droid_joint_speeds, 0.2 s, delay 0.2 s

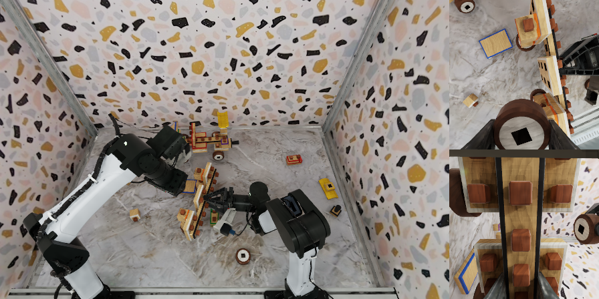R joints 23 108 32 76 -61 -90, 287 -24 141, 10 99 0, -1 0 100, 31. L joints -42 102 115 -87 -3 -14, 278 63 259, 24 -14 -96, -47 -88 1, 51. Camera -118 -107 907, 63 2 -77, 0 -100 -3

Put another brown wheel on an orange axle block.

[0.00, 0.00, 0.00, 0.00, 0.00, 0.00, 1.00, -0.20, -0.12, -0.16, 0.02, 0.00, 0.00, 0.89]
